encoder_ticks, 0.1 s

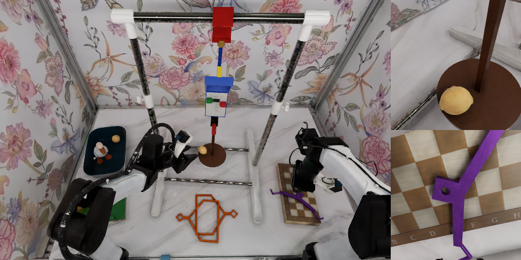R joints 1 85 63 -68 1 112, 244 -301 109, -1 0 -100, -93 36 0, 25. L joints -21 91 43 21 31 13, 367 73 152, 53 -75 -39, -81 -58 1, 45. Camera -129 59 887, 64 0 -77, -1 -100 0
2063,3018,2761,1271,2054,3322,25,1813,3084,2534,2290,2403,2200,45

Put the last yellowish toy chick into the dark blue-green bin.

2063,3018,2761,1271,2054,3322,26,1787,3172,2563,2354,2380,2187,51
